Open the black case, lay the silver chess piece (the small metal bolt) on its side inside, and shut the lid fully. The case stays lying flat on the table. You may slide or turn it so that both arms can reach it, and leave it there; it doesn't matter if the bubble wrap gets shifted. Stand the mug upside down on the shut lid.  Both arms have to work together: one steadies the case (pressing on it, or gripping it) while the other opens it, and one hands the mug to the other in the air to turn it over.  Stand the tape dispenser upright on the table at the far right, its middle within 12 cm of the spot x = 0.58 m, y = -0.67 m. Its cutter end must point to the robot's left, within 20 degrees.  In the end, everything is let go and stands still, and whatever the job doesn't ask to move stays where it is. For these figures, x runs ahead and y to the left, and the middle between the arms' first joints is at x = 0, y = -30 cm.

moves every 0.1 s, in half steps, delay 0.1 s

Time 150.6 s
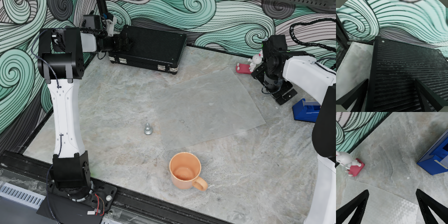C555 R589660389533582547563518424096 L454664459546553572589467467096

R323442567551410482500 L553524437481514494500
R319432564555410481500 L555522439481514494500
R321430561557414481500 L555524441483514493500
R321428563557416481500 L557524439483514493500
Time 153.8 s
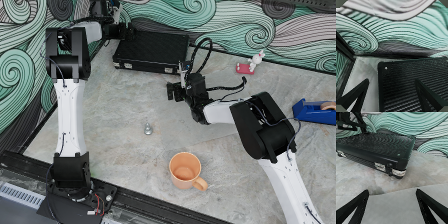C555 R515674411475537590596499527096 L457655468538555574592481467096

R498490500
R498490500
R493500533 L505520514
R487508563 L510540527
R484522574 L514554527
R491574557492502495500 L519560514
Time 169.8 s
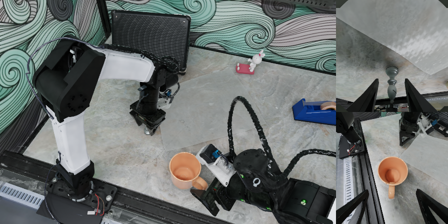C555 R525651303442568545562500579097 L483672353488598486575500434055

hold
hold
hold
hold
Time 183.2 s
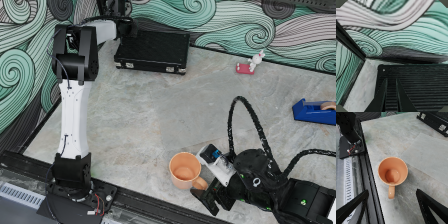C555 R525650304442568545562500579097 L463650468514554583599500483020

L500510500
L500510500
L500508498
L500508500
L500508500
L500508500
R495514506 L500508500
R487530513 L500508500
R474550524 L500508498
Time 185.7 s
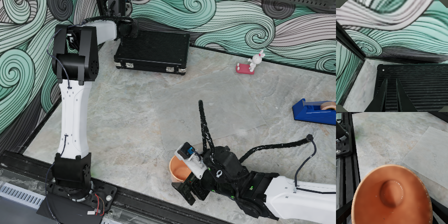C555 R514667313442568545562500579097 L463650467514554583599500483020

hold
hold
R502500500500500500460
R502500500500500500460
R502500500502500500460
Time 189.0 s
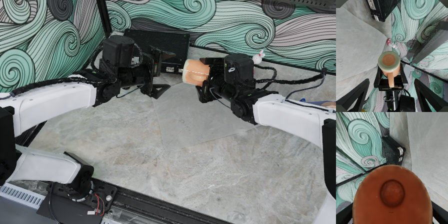C555 R527633384458537583490589455084 L504625376576538553515411543095

R501466508512500505490 L502476500506500496500
R502480502506500503490 L500478500506500496500
R502490500 L500482500
R502494498 L500486500
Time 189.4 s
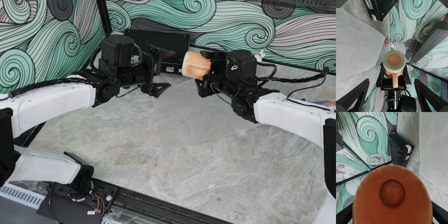C555 R527630385457532584488590459084 L504623376577536553513410541095

R502494498 L500492500
R502494498
R502494498
R502496498
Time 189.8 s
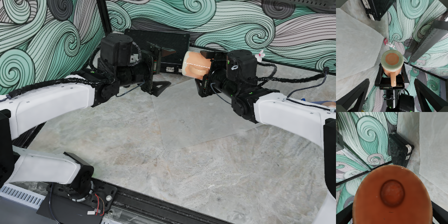C555 R527630385457532584488590459084 L505622376577535554513409540095

R502494498
R500496498
R500496498
R500496498
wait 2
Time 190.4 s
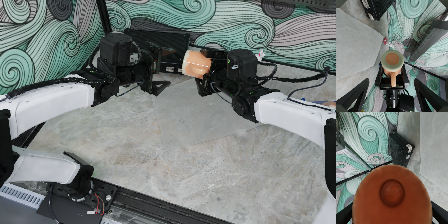C555 R527629385457532584488591460084 L505622376577535554513409540095

hold
R500504498
R500504498
R500504498 L515508507
R500504498 L529514516
R500504498 L549524530
L562532541
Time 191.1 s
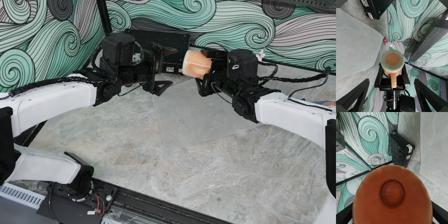C555 R527629385457532584488591459084 L508623377577535553513410541095

L564530549
L562522549
L554514548506496497500
L550512542506496497500
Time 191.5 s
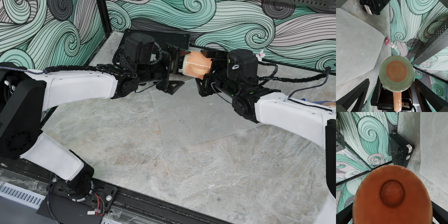C555 R527629385457532584488591459084 L518628384577537552515410542095

L530508528
L517506517
L505506508
L504506506
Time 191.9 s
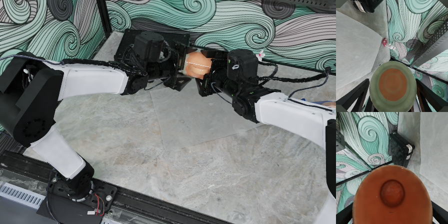C555 R527629385457532584488591459084 L521628387577535554514410540095

L504508506
L504510504
L504510504
L502508502
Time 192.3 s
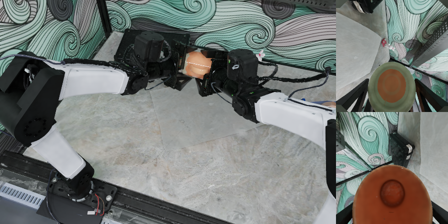C555 R527629385457532584488591459084 L522629387576535554513409540095

L502506500
hold
hold
hold
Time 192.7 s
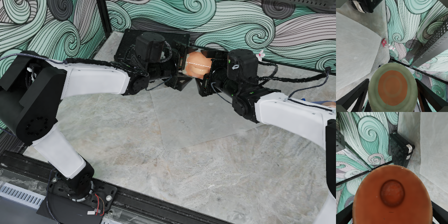C555 R527629385457532584488591459084 L522629387577535554513409540095

hold
hold
L498504500498500500460
L498504500498500500460
L498504498498500500460
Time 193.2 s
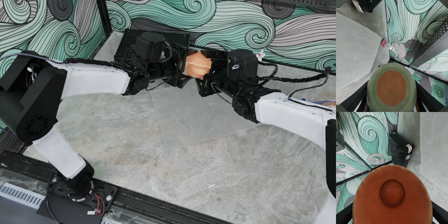C555 R527629385457532584488590459084 L522629387577535554513409540080

L498504498498502500460
L498504498498502500460
R500500500500500500514 L498504498
R500502500500500500513 L498504500
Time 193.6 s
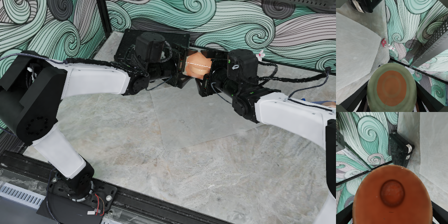C555 R527629385457532584488590459084 L522629387577535554513409540080

R500502500500500498512 L500504498
R500508500
R500508500
R500508500
R509502483
R517496468
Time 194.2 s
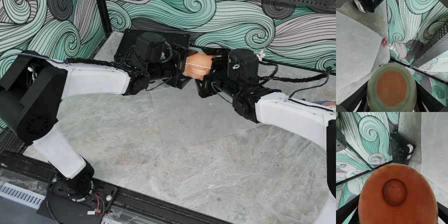C555 R527628385457531584487591460096 L522629387577535554513410541080

R531488439
R540480422 L498498504
R563478412 L474490522
R583488411 L451480538506496499490
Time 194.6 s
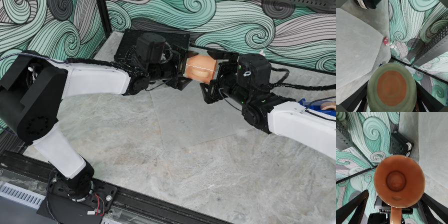C555 R532620373455527585486592463097 L522631386577538552515411543080

R584516427490502495500 L439466580523498516490
R569542438483500491500 L439452610543500532490
R533564463477496490500 L457440634561510555490
R512576479475494490500 L466434645574516570490
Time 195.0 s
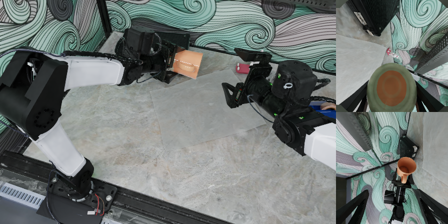C555 R545612363458520588483594470097 L511632402568544558528411535080

R501576492475494490500 L460442646575518584490
R501576494475496492500 L448458641574518594490
R502572496477498492500 L433470636567520603490
R504570498477500492500 L423474631561522607490
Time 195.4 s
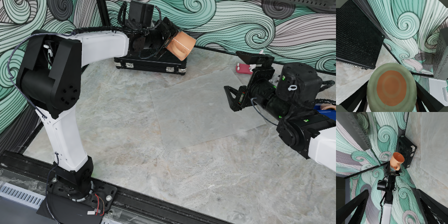C555 R545613362456522587485594468097 L505629424554550568566425503080

R504564498479500492500 L412476626556524612490
R502550500483500493500 L406476618550528612490
R502532500490500497500 L412486600541528603490
R500514500 L419496585532526594490
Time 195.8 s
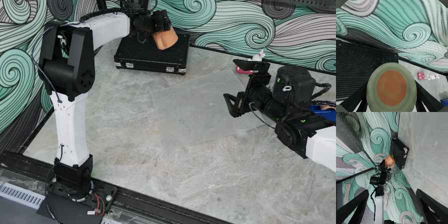C555 R545621362457531584488591460097 L492631444534558574593470481080

L446518555524520566490
R500496502 L473530536518514541490
R500496502 L490528523514508521490
R500496502 L498524522515504509490
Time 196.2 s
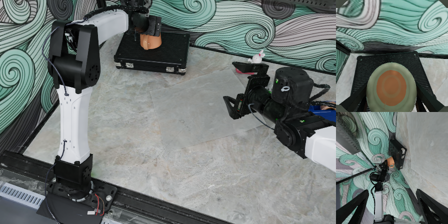C555 R545622362457532584488591459097 L484641449524564573596497471080

R500496502 L502512524516502501490
R500496502 L504502524518500496490
R500496502 L504506520516498497490
R500496502 L503516516512498497490
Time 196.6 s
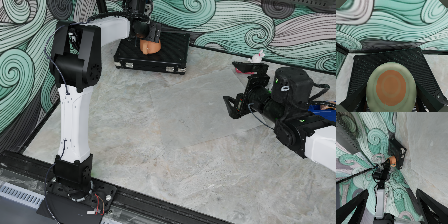C555 R545622362457532584488590459097 L485644450524562575595499470080

R498496502 L501516512508498499490
R498496502 L499514510
R498496500 L499514506
L496514504
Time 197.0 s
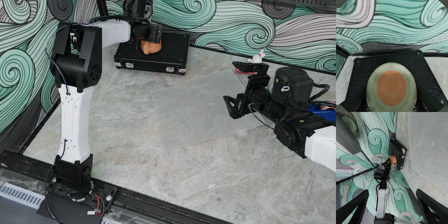C555 R545622362457532584488591460097 L485645451524559577595500470080

L496512504
L496514504
L498512502
L498512500
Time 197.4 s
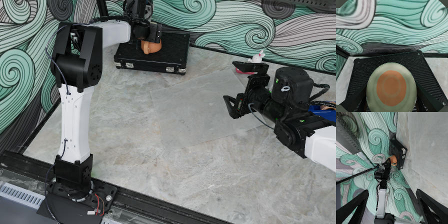C555 R545621362457532584488591460097 L485645452524558578595500470080

L498512498
L498512496
L498512496
L498512496
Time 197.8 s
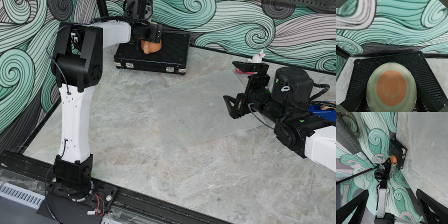C555 R545621362457532584488591460097 L485645452524557578595501470080

L500510496
L500510496
L500510496
L498510496
L498510496
L498510496496500500517
L500510496496500500517
L500510496496500500515
L502494500
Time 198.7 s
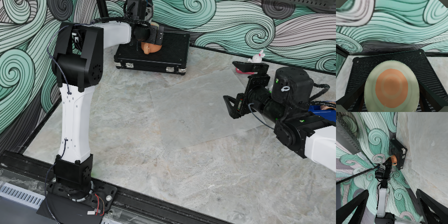C555 R545621362457532584488591460097 L484649451523561576596500471095

L502476504
L503470506508500497500
L500458498508500497500
L497446490508500497500
L492424475508500497500
L488400459508500497500
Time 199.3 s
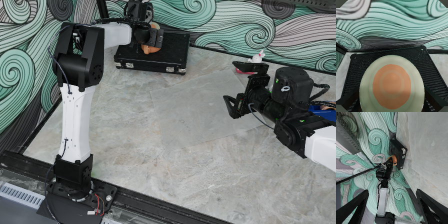C555 R545621362457532584488591460097 L484649450523562575596500471095

L483368441508502497500
L478352430508500497500
L480370431
L483398439
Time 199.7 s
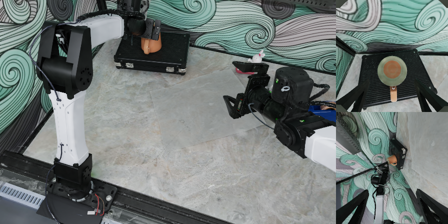C555 R545621362457532584488591460097 L481629441524558578596500471095

L488448459
L492486475
L497496484
L495492490
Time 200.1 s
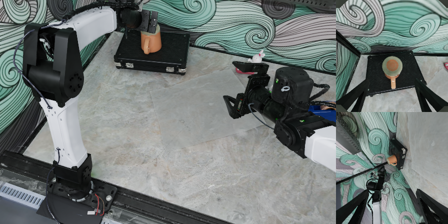C555 R545621362457532584488591460097 L480624437523559577596500471095

L497488492
L497486494
L499486494
L498484496
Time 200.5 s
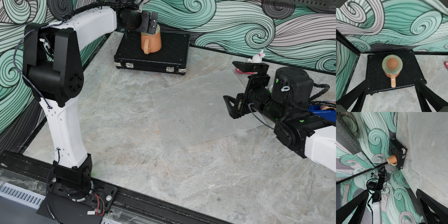C555 R545621362457532584488591460097 L480625437523560577596500471095

L500484496
L500488498
L500494500
hold
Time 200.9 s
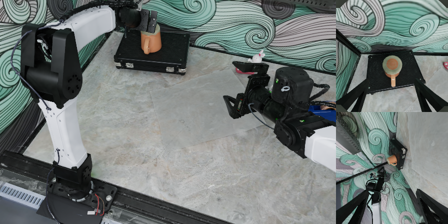C555 R545621362457532584488591460097 L480622436524559577596500471095

hold
hold
hold
hold
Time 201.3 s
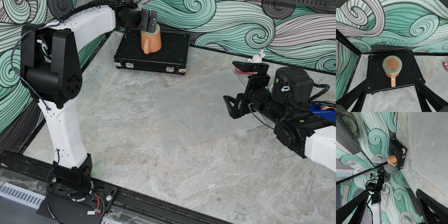C555 R545621362457532584488591460097 L480622436524559577596500471095

hold
hold
hold
hold
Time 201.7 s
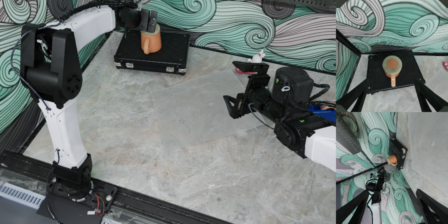C555 R545621362457531584488591460097 L480622436524559577596500471095

hold
hold
hold
hold
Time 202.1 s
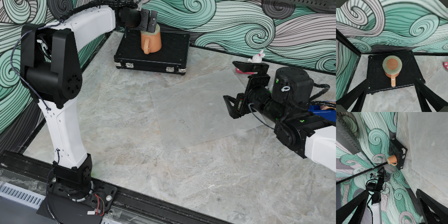C555 R545621362457531584488591460097 L480622436524559577596500471095

done
